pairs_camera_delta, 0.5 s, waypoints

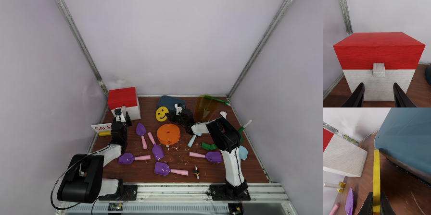R 48 59 908, -73 -25 63, 58 26 78, 7. L -255 42 765, -19 -70 69, 98 -15 12, 47. Camera 800, -1 -64 -77

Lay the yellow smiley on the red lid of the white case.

R: position x=+2 y=-4 z=-5 rotation rx=+0.8 ry=+0.3 rz=+0.2 grip=-7 | L: position x=+0 y=+1 z=+0 rotation rx=+0.2 ry=-0.3 rz=-0.1 grip=+1
